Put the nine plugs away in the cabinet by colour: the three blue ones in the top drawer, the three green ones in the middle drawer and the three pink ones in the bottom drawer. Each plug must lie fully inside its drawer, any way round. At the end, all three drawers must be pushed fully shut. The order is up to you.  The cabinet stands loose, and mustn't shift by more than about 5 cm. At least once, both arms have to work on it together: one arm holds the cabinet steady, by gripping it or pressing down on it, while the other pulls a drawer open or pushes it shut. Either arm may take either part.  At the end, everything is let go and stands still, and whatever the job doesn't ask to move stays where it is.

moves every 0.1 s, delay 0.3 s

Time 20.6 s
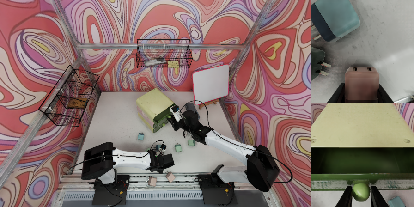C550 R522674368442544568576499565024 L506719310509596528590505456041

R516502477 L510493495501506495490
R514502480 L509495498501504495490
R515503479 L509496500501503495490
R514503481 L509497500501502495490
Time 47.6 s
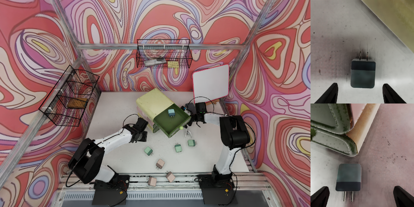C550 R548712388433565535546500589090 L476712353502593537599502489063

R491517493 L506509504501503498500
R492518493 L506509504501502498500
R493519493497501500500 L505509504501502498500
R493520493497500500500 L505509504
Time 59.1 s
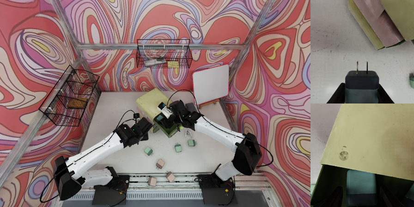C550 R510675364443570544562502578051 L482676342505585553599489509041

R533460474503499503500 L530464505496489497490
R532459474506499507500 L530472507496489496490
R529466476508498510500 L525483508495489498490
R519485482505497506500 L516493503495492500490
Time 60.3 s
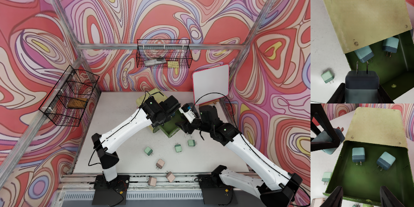C550 R533654348434553553563501577051 L509654353504588548591477534041

R514514486501495500500 L517519504492494497490
R516524485500496500500 L513523500493495497490
R520532484499496499500 L516524502494495496490
R513522486501496500500 L515522503495496496490
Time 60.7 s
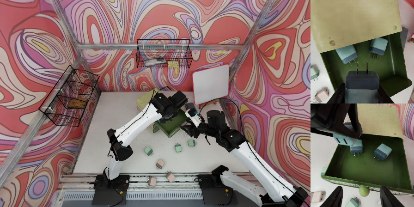C550 R540657345433551554563501577051 L519656358507590544587473541041

R503512491502495500500 L515527503496497497490
R496510494501495500500 L513529502497498498490
R495509497501496501500 L512528502
R495507498501497501500 L511520501
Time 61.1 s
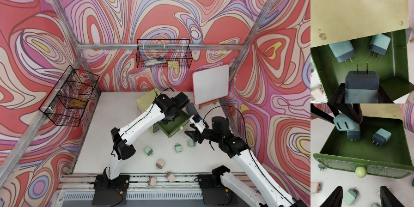C550 R546666342434552554564501577051 L522660359508591541585473546041

R495504498502497501500 L511513501500500497490
R495501498502497501500 L510509499501501497490
R496501498502498501500 L509507499501501497490
R496501498 L507510497
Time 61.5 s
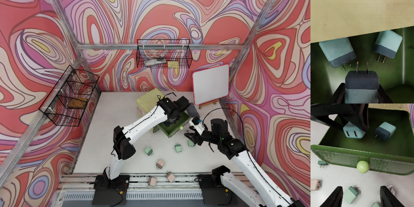C550 R546671341433553553563502578051 L524670360505592538584475548041

R496502498 L506507497
R496502499 L507506497
R497501500 L506502496
L505500496
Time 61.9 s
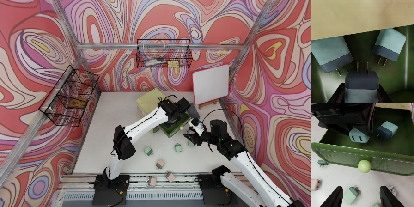C550 R546672340432552552562501579051 L525673361506592538584475548041

R499498500 L503499496
L502499495
L502499495
L502498494
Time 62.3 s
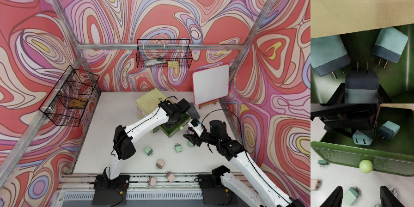C550 R545673340432551552561501579051 L526675361506592539584474548041

L502496495
L502495496
L501495497
L500496498
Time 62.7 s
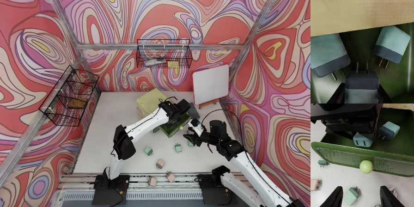C550 R545672340432551552561501579051 L526676361506592538584474548041

L500497499
hold
hold
hold
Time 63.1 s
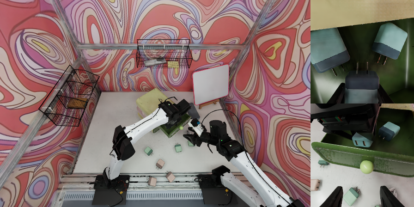C550 R545672340432551552561501579051 L527675360508592539584473548041

L500501500500500500514
L500501500500500500509
L500501500500500500507
hold
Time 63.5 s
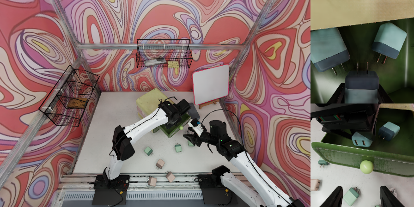C550 R545672340432551552561501579051 L527674360508592539583473548041

hold
hold
hold
L496490500
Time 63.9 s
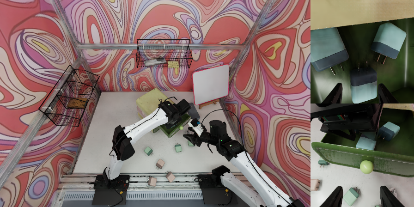C550 R545672340432551552561501579051 L527674360508592539583472548050

L493479499
L488465499500502501500
L484457498500503501500
L482465497498504504500
L474479501497511510500
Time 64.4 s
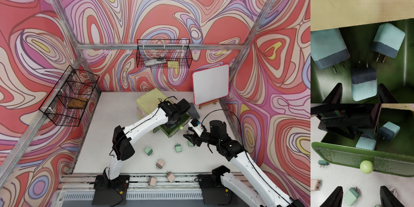C550 R545672340432551552561501579051 L526671360509592539583471548050

L469490507497517515500
L465502513498523518500
L464504516500526519500
L465505518503528517500
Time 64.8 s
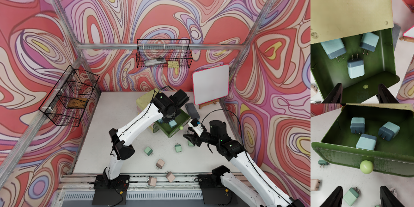C550 R545672340432551552561501579051 L524655359516589543583465543050

L466497519506528514500
L469491522511528510500
L474488527514528508500
L479491531517528507500
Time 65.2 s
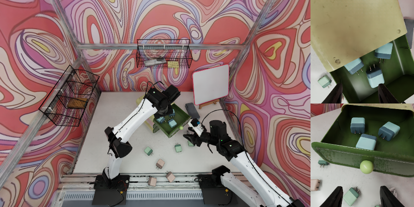C550 R545672340432551552561501579051 L513656363509592539595480525050

L483491536519527506500
R492506510501507501500 L489491539521526504500
R484513520502514502500 L493488542522526502500
R478513531503518503500 L498487544524525500500
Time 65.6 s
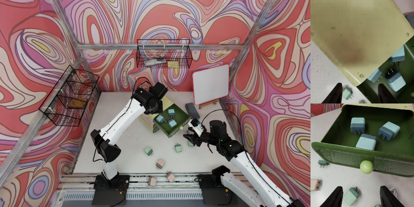C550 R545672340432551552561501579051 L502654368510589544599489500050

R479508542503523504500 L501486546525525498500
R480499549504520504500 L507491540524522497500
R478492548505514504500 L512493534523520496500
R479483545506509505500 L515494527521517495500
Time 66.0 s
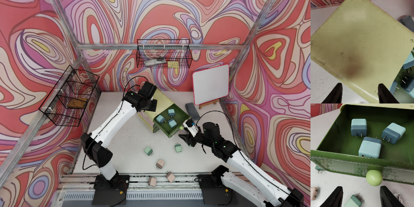C550 R538676343435551557566500575051 L495655378518581555597496474050

R474476545508505505500 L513489522517513495500
R471478543507503505500 L509484518514508495500
R468482542506502504500 L506481515511505496500
R476484532506501504500 L504484511508503497500
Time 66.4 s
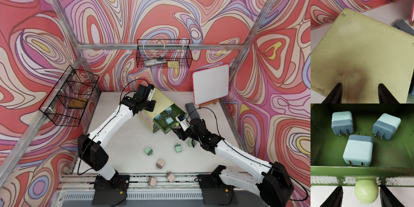C550 R531681355443553563575501567051 L496659384529573562591500458050

R478485530505501504500 L502488509506502497500
R478486530505501503500 L501490508505501498500
R477488531504501502500 L500492507504500498500
R478489528504501502500 L500495504
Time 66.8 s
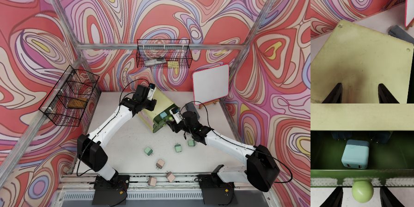C550 R523679366443551565575500566051 L498657386534567566589500454050

R484490521504501502500 L500497502
R488491516503501502500
R493493511503501502500
R494493509503500502500
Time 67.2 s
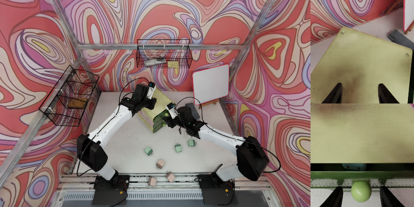C550 R517678374443550565576500565051 L498654388536564568588501453050

R495493508503500502500
R495493507503500502500
R501494502503500502500
R506494496503500502500
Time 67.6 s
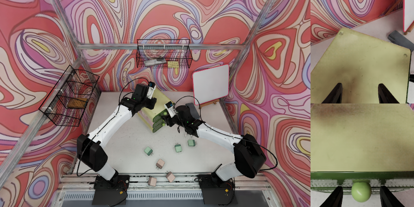C550 R516677375443550566576500565051 L498654388536564568588501453050

R513498486505500504500
R521503477507501505500
R524514474508501506500
R520518480509501507500
R514517487509500507500
R509513493507500506500
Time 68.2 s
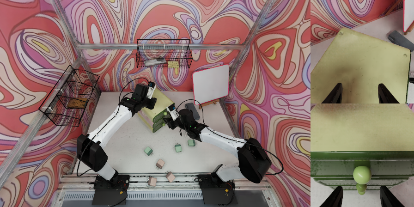C550 R520679370442546567576500565051 L498654388536564568588501453050

R506506497507500506500
R504504498506500505500
R504509498504500503500
R505513498
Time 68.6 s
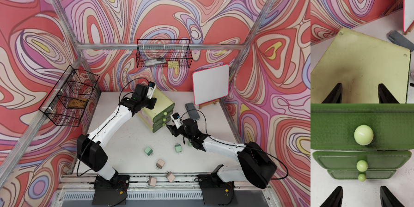C550 R524687365441540570576500565051 L498654388536564568588501453050

R505514498
R505514497
R505515497
R506516496
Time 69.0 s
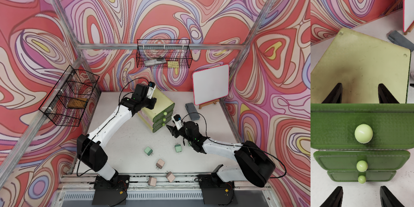C550 R524688364439535571576499565051 L498654388536564568588501453050

R505514496
R505511497
R504509498
R504510498
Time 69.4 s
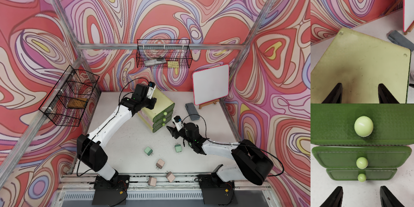C550 R525690364439534572576499565051 L498654388536564568588501453050

R504511497
R505511497
R504509497
R503506499
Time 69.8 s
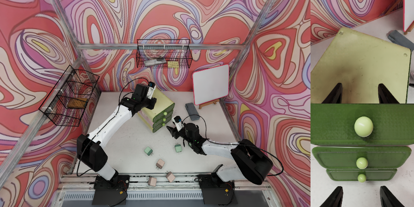C550 R525690364439533572576499565051 L498654388536564568588501453050

R501503499
hold
hold
hold
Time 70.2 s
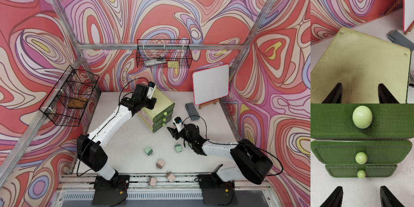C550 R526692363439534571576500565051 L498654388536564568588501453050

hold
R491501510 L499510502500500500512
R485502519 L499517503500500500512
R480500524 L498522504500499500507
R483490520503500502500 L501514505
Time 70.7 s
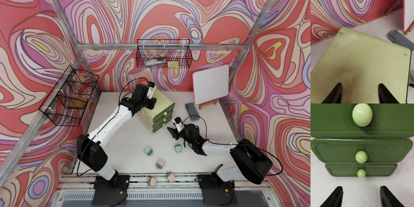C550 R526693363439535571576500565051 L498654388536564568588501453052

R485485518504500503500 L502507506503500498500
R486487516504500503500 L503504506503500498500
R486490517503500502500 L502506505503500498500
R487491515503500502500 L502505504
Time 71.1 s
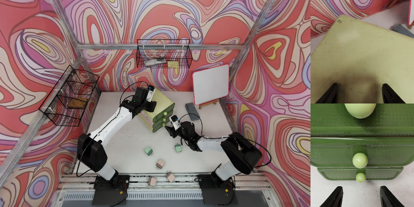C550 R522696368440538570576500565051 L497661387534567566589501454061

R489489513503500502500 L502507503
R489489512503500502500 L502510503
R489489512503500502500 L502512503
R489491512 L501514502
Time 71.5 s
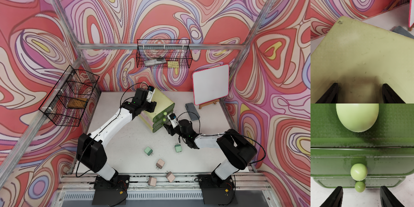C550 R519696372440537571576500565051 L497662388535564568589501454061

R490491510 L501515501
R492491508 L500515500497500501500
R494490506 L500515499497501502500
R494491505 L500515499496501502500
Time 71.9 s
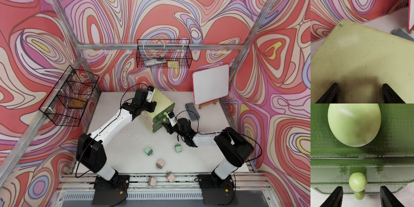C550 R517696375440537571576500565051 L497662389536562570589501454061

R494491504 L500515499496501502500
R495491504 L500515499496500502500
R495491504 L500515499496500502500
R495493503 L500515499496500502500
R496496502 L500514498496500502500
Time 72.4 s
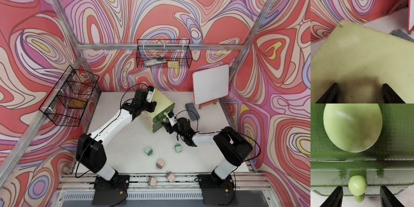C550 R517696375440536571576500565051 L497662389536562570589501454061

R498499500 L500514498496500502500
L500514498496500502500
L500514498496500502500
L500513498496500502500
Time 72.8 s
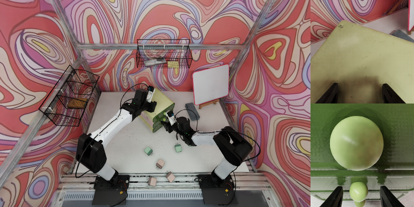C550 R516694376439535571576499565051 L497662390536561570589501454061

L499513498496500502500
L499513497496500502500
L499513497496500502500
L499513497496500502500
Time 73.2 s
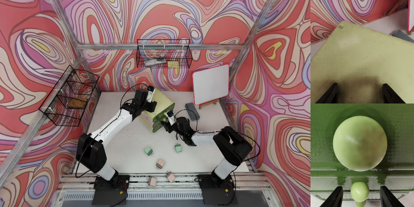C550 R515694376439535571576499565051 L497662390536561571589501454061

R500499501500500500461 L499513497496500502500
R500499501500500500461 L499513497495500502500
R500499501500500500480 L499513496495500502500
R501499501500501500489 L499513496495500502500
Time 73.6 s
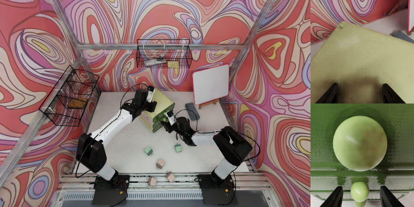C550 R515694376439535571576499565042 L497662390536561571589501454061

R501499501500501500489 L499513496495500502500
R501499501500501500489 L499513496495500502500
R505499496 L499513496495500502500
R508499492499501499490 L499513496495500502500
R518500480498501498490 L499513496495500502500
R528500469497501498490 L499513496495500502500
R533501463497501497490 L499513496495500502500
R533500463497500497490 L499513496495500502500
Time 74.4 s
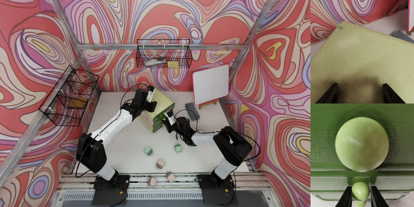C550 R516694375439535571576499565024 L497662390536560571589501454061

R531500464497500498490 L499513496495500502500
R529500466497499498490 L499513496495500502500
R521500476 L499513496495500502500
R517500480498499499490 L499513496495500502500
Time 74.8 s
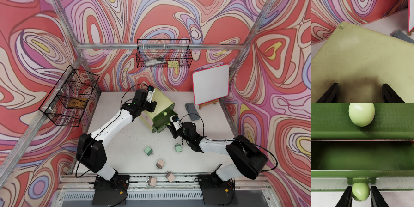C550 R523694366440538570576500565024 L497662390536560571589501454061

R516500483 L499513496495500502500
R516500482 L499513496495500502500
R515500484499500500490 L499513496495500502500
R512500487 L499513496495500502500
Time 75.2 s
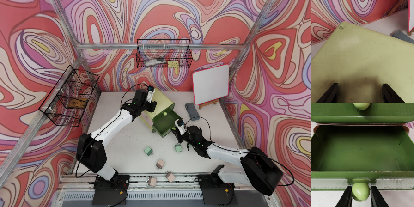C550 R530694358441542569576500565024 L497662390536560571589501454061

R510500489 L499513496495500502500
R509500490 L499513496495500502500
R509500491500500500490 L499513496495500502500
R509499491 L499513496495500502500
